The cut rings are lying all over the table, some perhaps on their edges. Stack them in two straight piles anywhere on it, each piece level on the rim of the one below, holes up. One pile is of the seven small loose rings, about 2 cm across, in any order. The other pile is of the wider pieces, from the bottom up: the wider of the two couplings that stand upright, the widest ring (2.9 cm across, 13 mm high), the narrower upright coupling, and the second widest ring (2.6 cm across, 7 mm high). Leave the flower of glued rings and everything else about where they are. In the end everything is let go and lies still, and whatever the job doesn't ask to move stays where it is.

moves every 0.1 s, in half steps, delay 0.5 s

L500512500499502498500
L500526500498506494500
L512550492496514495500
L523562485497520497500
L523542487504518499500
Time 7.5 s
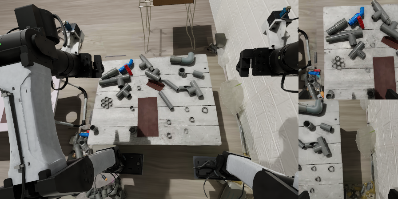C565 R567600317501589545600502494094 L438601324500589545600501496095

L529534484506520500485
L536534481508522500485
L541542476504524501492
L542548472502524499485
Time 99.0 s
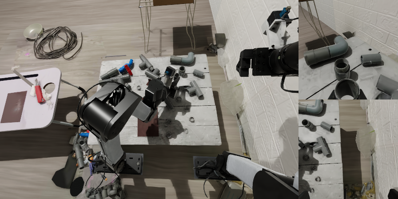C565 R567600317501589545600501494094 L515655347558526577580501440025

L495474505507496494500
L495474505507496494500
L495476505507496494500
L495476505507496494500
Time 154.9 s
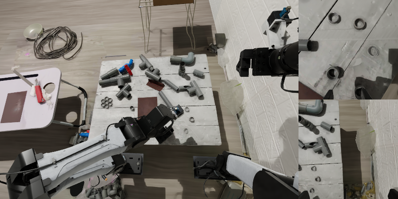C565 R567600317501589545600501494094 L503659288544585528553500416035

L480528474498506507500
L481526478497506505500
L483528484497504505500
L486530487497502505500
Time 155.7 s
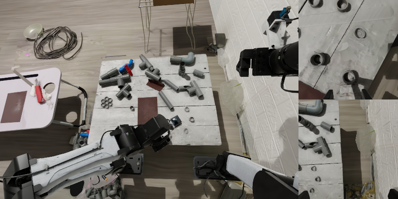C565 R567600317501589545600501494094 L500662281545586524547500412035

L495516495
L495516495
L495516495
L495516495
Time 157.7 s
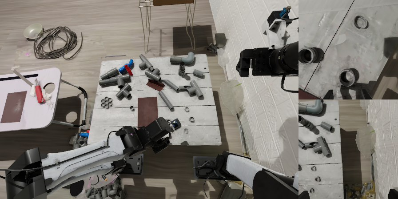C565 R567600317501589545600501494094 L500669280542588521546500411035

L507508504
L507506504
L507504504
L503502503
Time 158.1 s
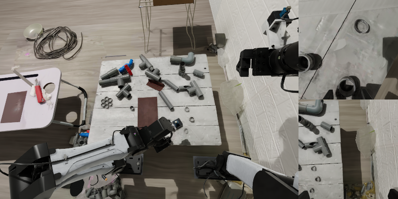C565 R567600317501589545600501494094 L502671280543588522546500411035

hold
hold
hold
L500500500500500500495
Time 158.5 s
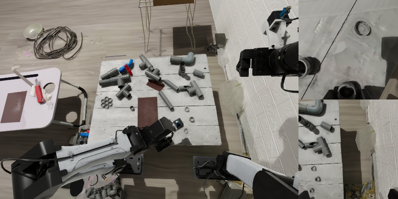C565 R567600317501589545600501494094 L502672281543587522546500411035

L500500500500500500495
L500500500500500500494
L500500500500500500494
L500500500500500500494
L500500500500500500494
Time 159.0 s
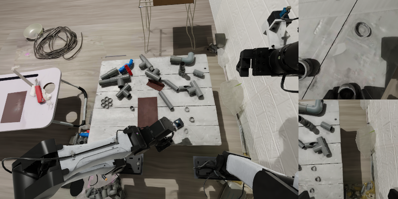C565 R567600317501589545600501494094 L503672281544587522546500411034

L500500500500500500494
L501500502500500500494
L500500500500500500494
L500500500500500500495
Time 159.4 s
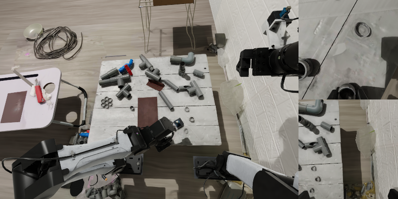C565 R567600317501589545600501494094 L503672281544587522546500411026

L500500500500500500495
L500488500501500502507
L500476500
L500452500
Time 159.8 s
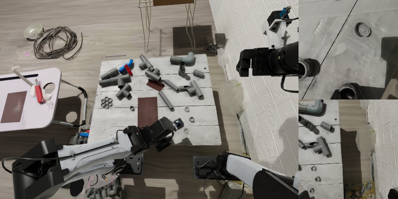C565 R567600317501589545600501494094 L503672281544587522546500411020

L502430501
L503428526500490500500
L495446541499484502500
L488470545495480505500
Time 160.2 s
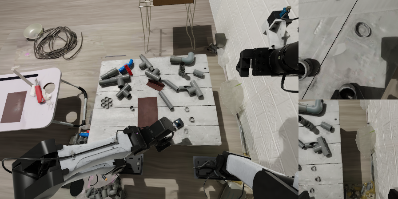C565 R567600317501589545600501494094 L503672281543587522546500411020

L485484542496482507500
L489488536497486505500
L493486533499488502500
L496484530498492501500
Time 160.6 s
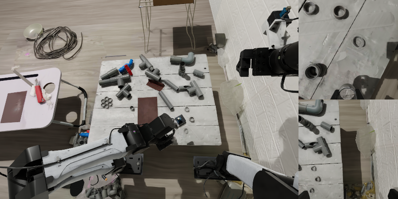C565 R567600317501589545600501494094 L505663283546586524547500412020

L500486523
L501490518500496500500
L502498514500496500500
L502500516
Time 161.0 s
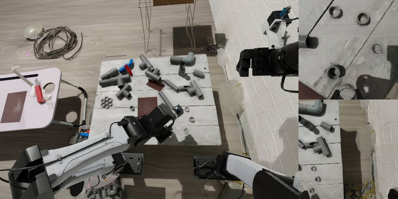C565 R567600317501589545600501494094 L503661289541587527555500417020

L502500516502494499500
L504500515
L505500511
L504502507
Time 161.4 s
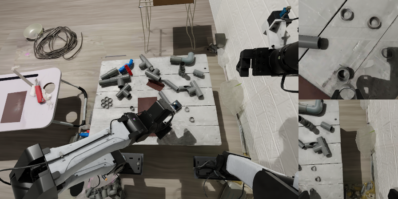C565 R567600317501589545600501494094 L502661293539587529559500420020

L502502506
L499502504
L497502505
L497502503
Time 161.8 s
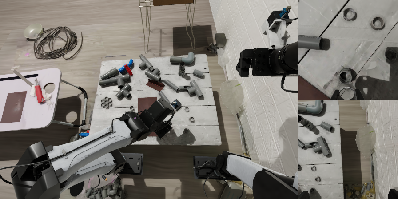C565 R567600317501589545600501494094 L502662294539588529560500420020

L497502503
L497502503
L497502503
L497502503
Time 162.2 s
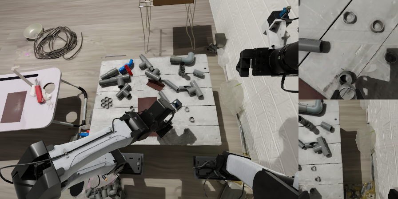C565 R567600317501589545600501494094 L502661295539587530560500420020

L497502503
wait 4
L501502502
L504506505
L504508505
L506508507
L506508507
L506508507
L504510505
L505510503
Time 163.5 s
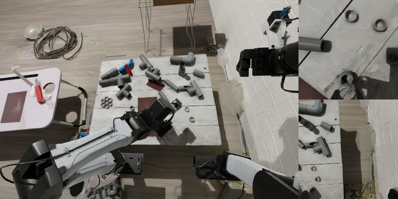C565 R567600317501589545600501494094 L502662295538587530561500421020

L503510503
L504510501
L504508501
L504508501
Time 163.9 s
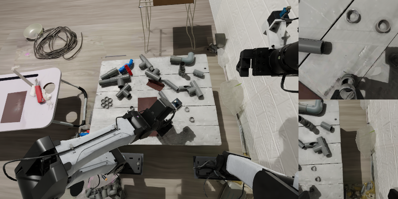C565 R567600317501589545600501494094 L503664296538588530562500421020

L504508499
L502508499
L502506499
L504504499
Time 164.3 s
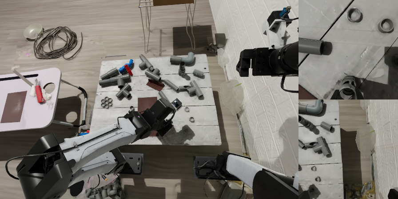C565 R567600317501589545600501494094 L503666296538588530562500421020

L504504499
L502504499
L502504499
hold
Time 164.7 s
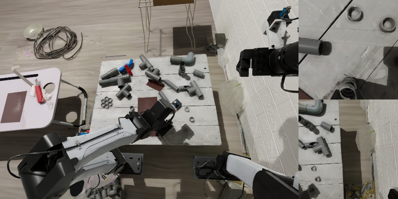C565 R567600317501589545600501494094 L503667297538588530562500421020

hold
hold
hold
L501500498
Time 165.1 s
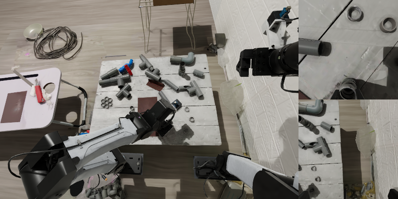C565 R567600317501589545600501494094 L503668297538587530562500421020

L503498497498502499500
L503498497
L503498497
L503498497
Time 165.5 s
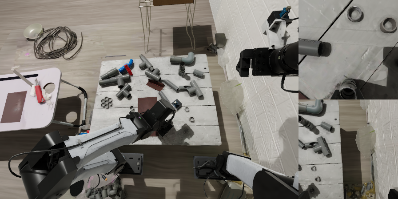C565 R567600317501589545600501494094 L503668297538587530562500422020

L503498497
L503498497
L503498497
L503498497
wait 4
L500498500500502500515
L500498500500502500515
L501498502500500500509
hold
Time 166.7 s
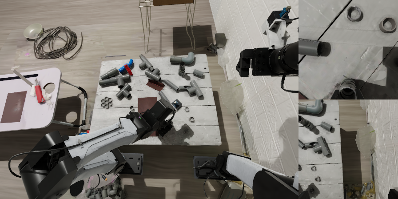C565 R567600317501589545600501494094 L503668297539587530562499421020

hold
L501496502
L501484502
L501470502
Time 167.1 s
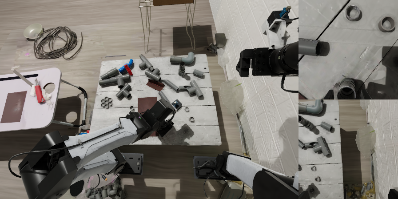C565 R567600317501589545600501494094 L503668296539587529562499421034

L501460504
L501454504
L498464501
L496476499
L496486499
L498490499
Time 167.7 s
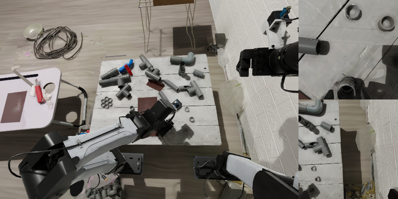C565 R567600317501589545600501494094 L503667296538588528562499421034

L501488502
L501488504
L503486503
L504486505
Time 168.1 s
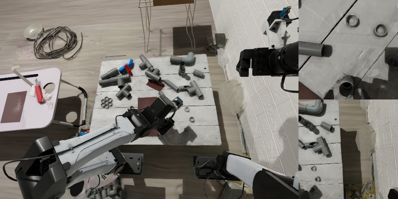C565 R567600317501589545600501494094 L503662296538588529562499421034

L504486505
L504486505
L504486505
L504486505
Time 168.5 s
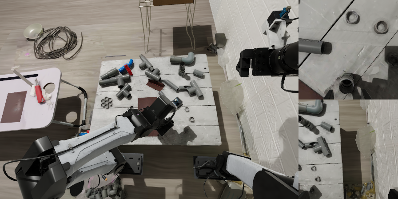C565 R567600317501589545600501494094 L503662296538588528562499421034

L504486505
L504488505
L501492504
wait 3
L491492507502496499500
L485484513502492501500
L460486528502480501500
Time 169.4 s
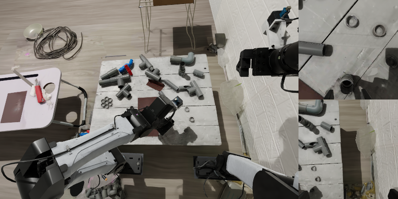C565 R567600317501589545600501494094 L503661296539587529562499421034

L441494540501470502500
L441504535499472502500
L433512529497472505500
L426520525497470505500
L427522521497470505500
L420528512495468505500
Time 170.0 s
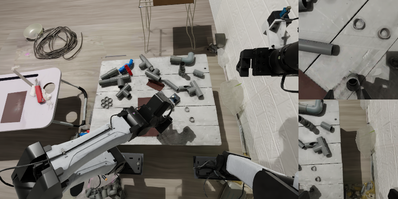C565 R567600317501589545600501494094 L500658299538587532566499425034

L416530511495466505500
L423530507495470504500
L424530503495468504500
L425530500495468504500
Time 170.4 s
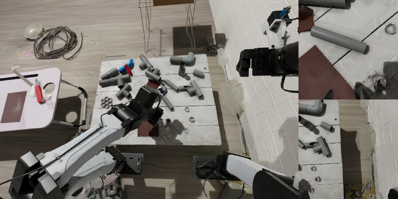C565 R567600317501589545600501494094 L490657307533586539578499438034

L443526495495476504500
L446526492495476504500
L452526491495478504500
L451528489495478504500
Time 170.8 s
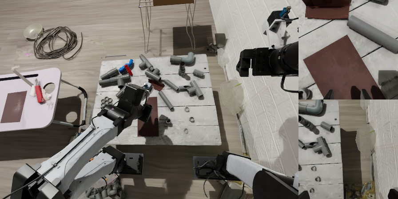C565 R567600317501589545600501494094 L480658310526586544587499451034

L457528487493480504500
L463528488494482502500
L467528486494484502500
L473526487494488502500
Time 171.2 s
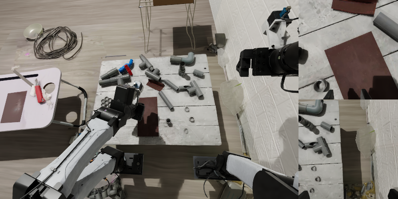C565 R567600317501589545600501494094 L470659312519586548594499465034

L478524489496490501500
L480524489496490501500
L480526489496492501500
L485522492496494501500
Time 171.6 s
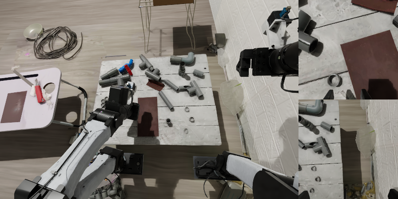C565 R567600317501589545600501494094 L464661312514586549597499474034

L490522494
L495522495
L494522493
L494522493
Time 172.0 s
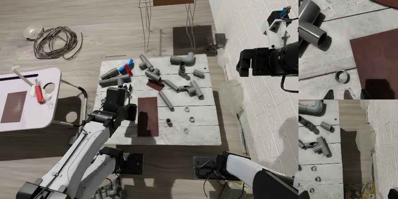C565 R567600317501589545600501494094 L461662311511587548598499479034

L496520493
L498518494
L498518494
L498518494
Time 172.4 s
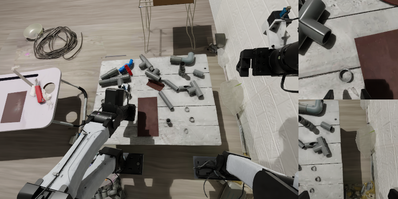C565 R567600317501589545600501494094 L459663311510587548598499481034

L498518494
L498518494
L498516494
L499510496
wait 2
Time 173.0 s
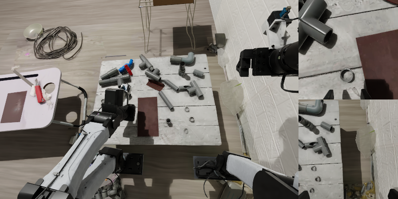C565 R567600317501589545600501494094 L459663311510587548598499481034

hold
hold
hold
L501506504
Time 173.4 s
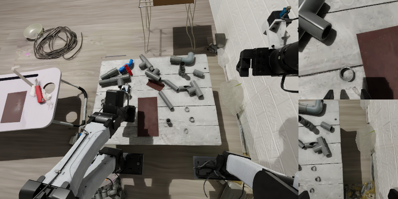C565 R567600317501589545600501494094 L459665310510588547598499481034

L500510508
L501516512
L500518516
L501516518
L501512518
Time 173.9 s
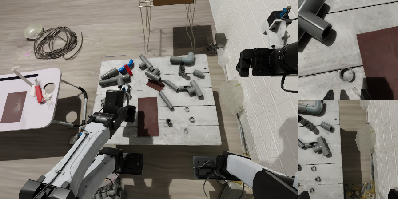C565 R567600317501589545600501494094 L459665310510588547598499481034

L500508516
L500508516
L500510515
L499506513
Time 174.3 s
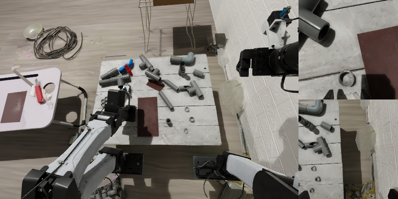C565 R567600317501589545600501494094 L459669311510588546598499481034

L499504511
L499502511
L498504507
L497502503
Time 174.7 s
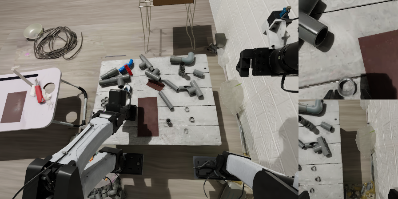C565 R567600317501589545600501494094 L459671313510588546598499481034

hold
hold
hold
L498500501502498499495
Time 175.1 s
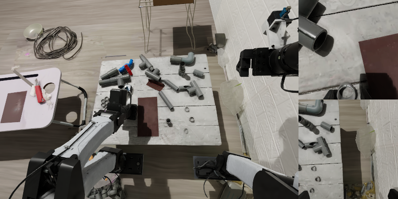C565 R567600317501589545600501494094 L459672314510588547598499481034

L499500502502498499495
L499500502500498500494
L501498502502498499494
L501498502500498500494
L501498502500500500494
